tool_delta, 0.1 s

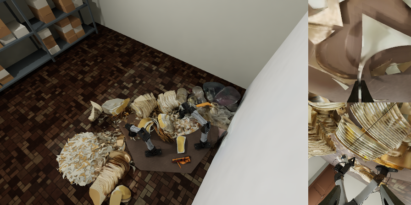R 266 1683 921, -69 72 -3, 55 51 -66, 61. L -263 1930 759, 0 100 -6, 99 -1 -10, 6. Camera 1973, 0 83 55, 100 0 0

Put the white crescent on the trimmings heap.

R500500500500500500501 L504495485504504500496
